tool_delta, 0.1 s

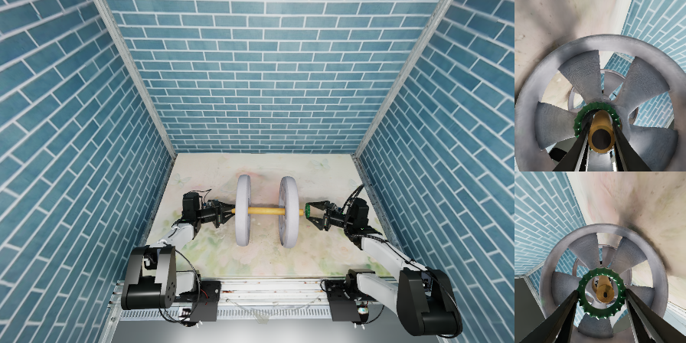R 235 729 382, -83 30 47, -3 82 -58, 61. L -91 737 390, 88 28 38, 2 -82 57, 29. Camera 879, 1 77 63, 100 -1 0

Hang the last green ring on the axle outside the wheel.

R500500500500500500496 L500500500500500500471
